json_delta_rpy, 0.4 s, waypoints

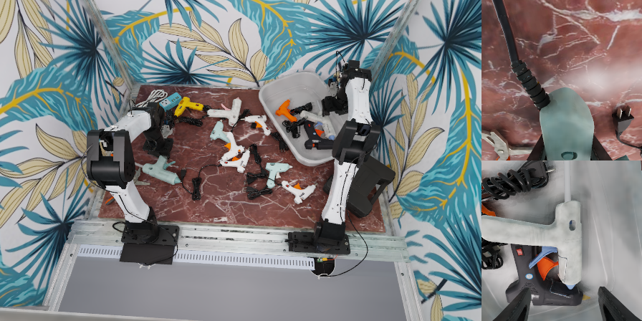R 504 -374 124, 19 1 -98, 17 -99 2, 65. L 303 307 60, -6 -2 -100, -12 -99 3, 32. Camera -188 -31 951, 48 2 -88, 5 -100 0

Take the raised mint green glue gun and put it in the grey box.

{"right": {"position": {"x": -27.5, "y": 55.5, "z": 103.0}, "rotation": {"roll": 9.4, "pitch": -28.7, "yaw": 0.7}, "grip": 0.72}, "left": {"position": {"x": 5.1, "y": -32.3, "z": 146.6}, "rotation": {"roll": -19.3, "pitch": -8.2, "yaw": 5.6}, "grip": 0.00}}
